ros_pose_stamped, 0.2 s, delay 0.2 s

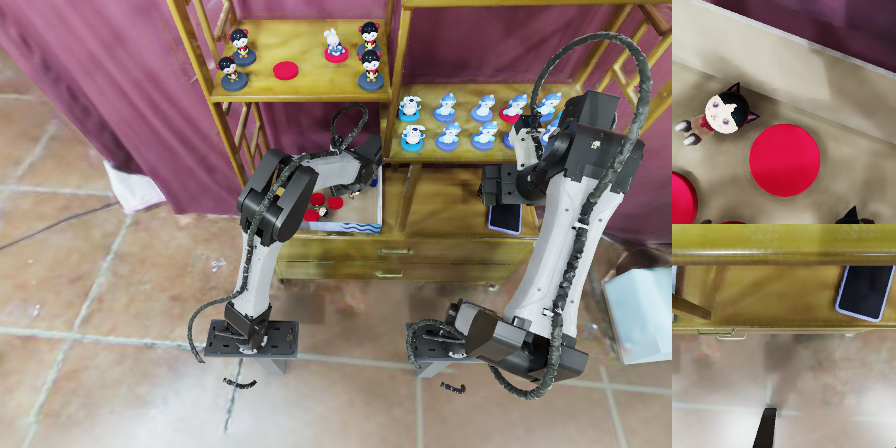R 197 -279 316, 46 0 -89, 0 -100 0, 93. L 425 27 58, 55 23 -80, 39 -92 1, 62. Camera -196 17 839, 52 3 -85, 2 -100 -2
right_pose: {position: {x: 0.1970, y: -0.2789, z: 0.3157}, orientation: {x: -0.971, y: -0.001, z: -0.239, w: 0.001}}
right_gripper: {position: 0.0932}
left_pose: {position: {x: 0.4246, y: 0.0270, z: 0.0580}, orientation: {x: -0.931, y: -0.188, z: -0.309, w: 0.059}}
left_gripper: {position: 0.0623}

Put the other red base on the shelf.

left_pose: {position: {x: 0.4420, y: 0.0323, z: 0.0353}, orientation: {x: -0.932, y: -0.190, z: -0.302, w: 0.069}}
left_gripper: {position: 0.0629}
